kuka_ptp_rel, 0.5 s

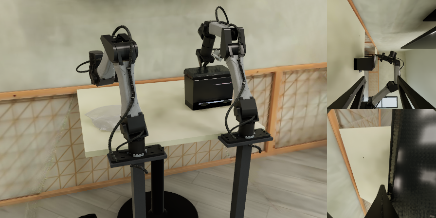R joints -4 127 129 -71 -2 84, 507 -258 182, 36 2 -93, -93 -4 -36, 0. L joints 13 103 53 51 74 -91, 430 168 240, 49 -87 1, 0 1 100, 65. Camera -1004 455 613, 88 -29 -37, -31 -95 0

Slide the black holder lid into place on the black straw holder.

R: PTP_REL {A1 0.05, A2 0.02, A3 0.22, A4 -0.46, A5 0.10, A6 0.07}
L: GRIP(65.8)
